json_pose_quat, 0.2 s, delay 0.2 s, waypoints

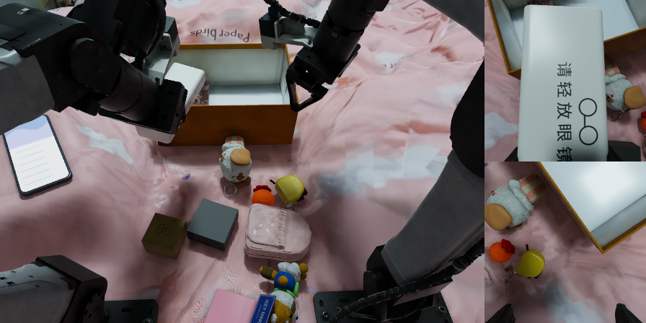R 305 -126 311, 12 18 -98, 81 -59 -1, 77. L 255 103 316, 56 -17 -81, -32 -95 -2, 53. Camera -130 11 677, 62 -5 -78, -5 -100 2
{"right": {"position": [0.305, -0.126, 0.311], "rotation": [0.053, -0.887, -0.450, -0.094], "gripper": 0.077}, "left": {"position": [0.255, 0.103, 0.316], "rotation": [0.042, 0.938, -0.157, 0.306], "gripper": 0.053}}

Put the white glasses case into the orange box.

{"right": {"position": [0.305, -0.126, 0.310], "rotation": [0.050, -0.889, -0.445, -0.094]}, "left": {"position": [0.311, 0.069, 0.320], "rotation": [0.093, 0.908, -0.294, 0.284], "gripper": 0.050}}
